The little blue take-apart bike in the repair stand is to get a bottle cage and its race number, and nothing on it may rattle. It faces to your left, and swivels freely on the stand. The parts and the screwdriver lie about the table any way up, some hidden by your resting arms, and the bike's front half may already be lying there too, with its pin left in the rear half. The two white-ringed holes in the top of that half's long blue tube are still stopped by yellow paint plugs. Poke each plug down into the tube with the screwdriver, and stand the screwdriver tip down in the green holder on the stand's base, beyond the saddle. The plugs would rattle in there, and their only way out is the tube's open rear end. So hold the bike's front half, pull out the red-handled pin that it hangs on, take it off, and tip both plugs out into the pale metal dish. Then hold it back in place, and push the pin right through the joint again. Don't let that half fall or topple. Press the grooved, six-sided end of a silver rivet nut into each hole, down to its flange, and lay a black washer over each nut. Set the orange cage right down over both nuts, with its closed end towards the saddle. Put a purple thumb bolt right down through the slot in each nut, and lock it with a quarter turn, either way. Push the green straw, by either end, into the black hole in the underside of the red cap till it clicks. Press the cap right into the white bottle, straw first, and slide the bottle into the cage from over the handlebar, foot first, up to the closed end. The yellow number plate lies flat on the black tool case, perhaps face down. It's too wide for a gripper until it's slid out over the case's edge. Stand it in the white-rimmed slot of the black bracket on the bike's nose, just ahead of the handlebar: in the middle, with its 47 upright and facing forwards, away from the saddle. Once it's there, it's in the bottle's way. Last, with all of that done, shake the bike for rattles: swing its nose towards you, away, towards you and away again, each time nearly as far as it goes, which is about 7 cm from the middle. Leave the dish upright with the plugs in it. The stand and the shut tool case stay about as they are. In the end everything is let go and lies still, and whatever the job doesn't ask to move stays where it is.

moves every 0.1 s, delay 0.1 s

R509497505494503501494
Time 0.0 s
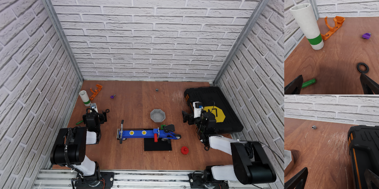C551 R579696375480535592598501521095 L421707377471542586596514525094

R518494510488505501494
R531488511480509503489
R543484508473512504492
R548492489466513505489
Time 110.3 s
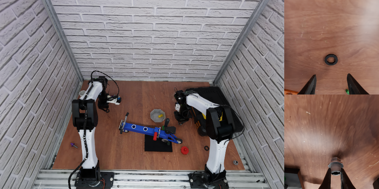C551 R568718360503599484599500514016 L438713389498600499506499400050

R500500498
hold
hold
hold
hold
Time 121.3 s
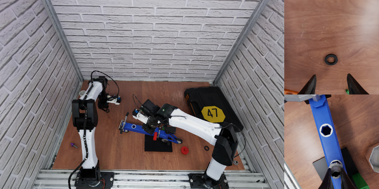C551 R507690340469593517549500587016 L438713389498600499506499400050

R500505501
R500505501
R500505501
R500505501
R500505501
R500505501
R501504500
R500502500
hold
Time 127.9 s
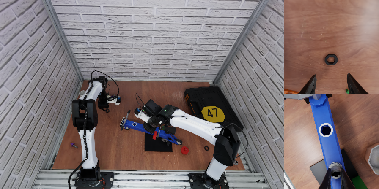C551 R508693343466592519554502584017 L438713389498600499506499400050

R500503499499500500511
R499498501
R499497501
R499497501
R502489499
R505482497
R508474496
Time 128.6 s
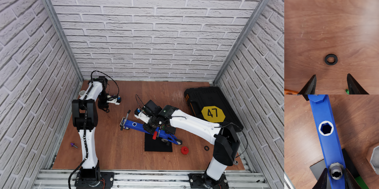C551 R508694342467593518553503585028 L438713389498600499506499400050

R510467495
R507468497
R506472498503500502500
R504477499503500502500
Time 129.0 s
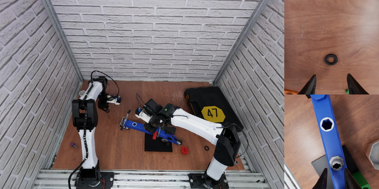C551 R510691341468593516554504584028 L438713389498600499506499400050

R503480499503500502500
R502480500503500502500
R501480501503500503500
R501482501503500503500
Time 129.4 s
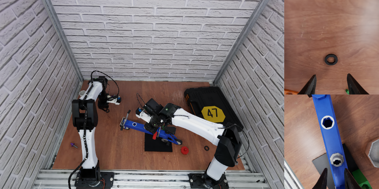C551 R510690340468593516553504584028 L438713389498600499506499400050

R501487501503500502500
R501495501
hold
R500503501
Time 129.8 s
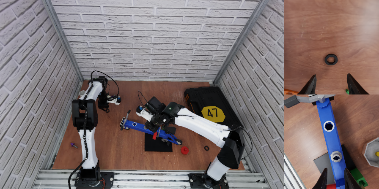C551 R510685340465592519553503585028 L438713389498600499506499400050

R500503501
R500503501
R500503500
R499503500
R499503500
R499502500
R499502500
R499502500
R506492505500506500500
R514481509500513501500
R526463516501523502500
R536448521501531503500
R547444520501538504500
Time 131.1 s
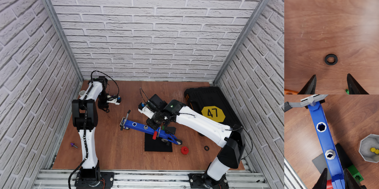C551 R515678345468592525565502576028 L438713389498600499506499400050

R555447515501541504500
R564464506498543503500
R569476502496543502500
R571488498496544502500
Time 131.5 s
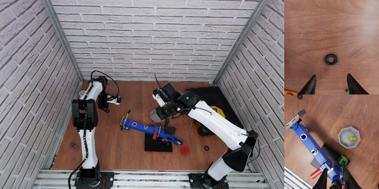C551 R530664351476590537589505545028 L438713389498600499506499400050

R571494495496544503500
R570505490495544503500
R569512488495544503500
R567518485495543502500
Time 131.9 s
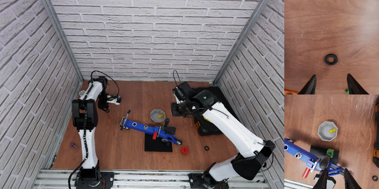C551 R551663350490590542600509503028 L438713389498600499506499400050

R565520484495543502500
R563522482496543502500
R561524480496543502500
R558526477496543501505
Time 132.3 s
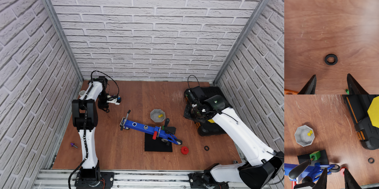C551 R571670346505593537592510462028 L438713389498600499506499400050

R556527476496543501505
R554528474497543501500
R553528472497543500500
R550526472497543499500
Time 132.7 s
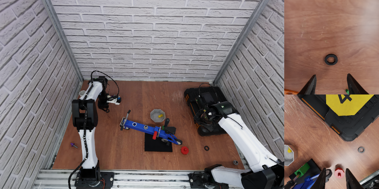C551 R587679339518595527568508427033 L438713389498600499506499400050

R548525472498542499500
R547526471498542498500
R545526470498542498500
R543523470498542498500
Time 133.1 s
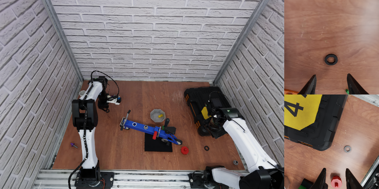C551 R602688331527595513531505405033 L438713389498600499506499400050

R541523470498542497500
R540522469498541497500
R539523467497541497500
R539523466497541497500
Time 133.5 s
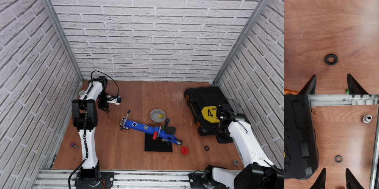C551 R615694323530595500488504401033 L438713389498600499506499400050

R538524465496541497500
R537525464496540497500
R536525463496540497500
R536525462496539497500
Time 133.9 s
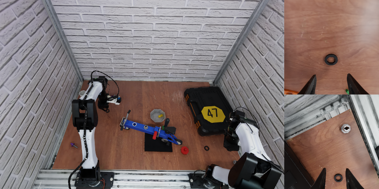C551 R626701314527595487452502412033 L438713389498600499506499400050

R536525462496539496500
R524518473497527497500
R511510483497515497500
R501504491497506498500
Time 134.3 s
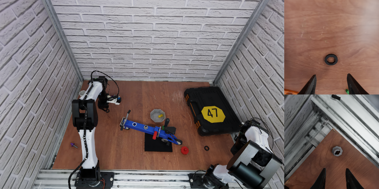C551 R637708305522595477423502436033 L438713389498600499506499400050

R498502492497503499500
R497502490496502500500
R496502490496502500500
R496502491496501500500
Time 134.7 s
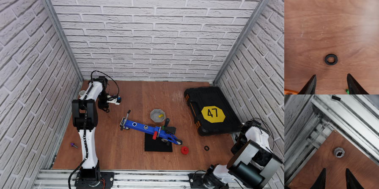C551 R638708305523594476422503437033 L438713389498600499506499400050

R497501493497501500500
R498499495
R498499497
R498499498
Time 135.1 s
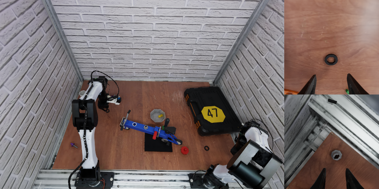C551 R637708303523594474421502438033 L438713389498600499506499400050

R498499499
hold
hold
hold
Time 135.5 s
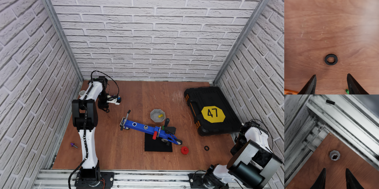C551 R637708303522594473421501438033 L438713389498600499506499400050

hold
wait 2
R502509499500498500500
R503515497501496500500
R505517497501495500500
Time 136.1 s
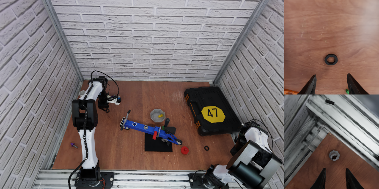C551 R636709302522594473422500438033 L438713389498600499506499400050

R508515501502495499500
R511512503503496498500
R510511503503496498500
R509509503502497499500
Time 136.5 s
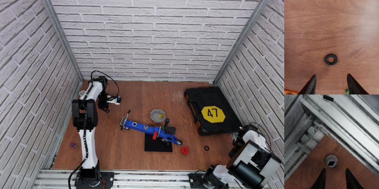C551 R636714301522594473424500435033 L438713389498600499506499400050

R508508503502498499500
R508509502
R507512500
R506511500
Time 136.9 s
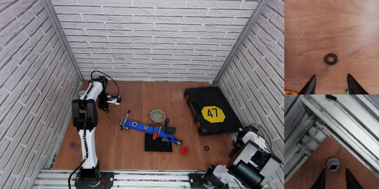C551 R638716300524594475424501435033 L438713389498600499506499400050

R506508502
R505505503
R505504503
R504504502
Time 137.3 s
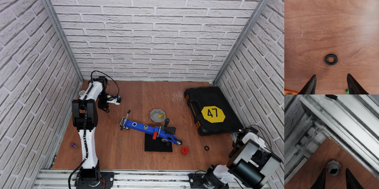C551 R638717300524594475424502435033 L438713389498600499506499400050

R503504501
R503503501
R501502501
hold
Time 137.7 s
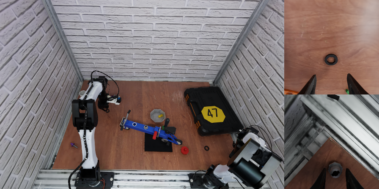C551 R639718300524594475425502434033 L438713389498600499506499400050

hold
hold
R499501501500500501467
R499501500500500501467
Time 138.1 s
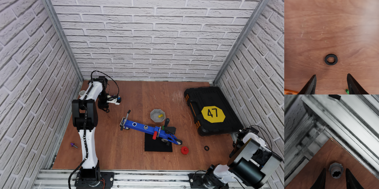C551 R639718301524594475425502434024 L438713389498600499506499400050

R499500500500500501485
R499500500500500501485
R499500500500500501485
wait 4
R499491500
R499482500
R497468514502494500490
